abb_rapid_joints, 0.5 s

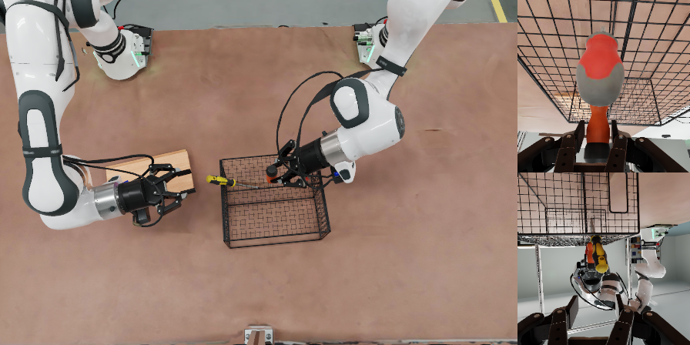R joints 24 41 -21 -94 92 78 48, 582 -163 260, -28 96 -7, -96 -28 3, 52. L joints -22 22 -13 -112 -70 147 -73, 547 61 210, 9 -75 -66, 99 13 -1, 39. Camera 858 30 1040, -36 -1 -93, 1 100 -2
T_ROB_R: MoveAbsJ [24.5,41.0,-21.0,-94.0,92.1,77.6,47.8], vmax, fine, tool0;
T_ROB_R: g_MoveTo 51.9;
T_ROB_L: MoveAbsJ [-22.4,21.7,-12.6,-112.1,-70.1,146.7,-73.2], vmax, fine, tool0;
T_ROB_L: g_MoveTo 38.8;

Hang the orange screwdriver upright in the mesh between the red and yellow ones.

T_ROB_R: g_MoveTo 51.6;
T_ROB_L: MoveAbsJ [-22.4,21.6,-12.6,-112.1,-70.0,146.7,-73.4], vmax, fine, tool0;
T_ROB_L: g_MoveTo 52.1;
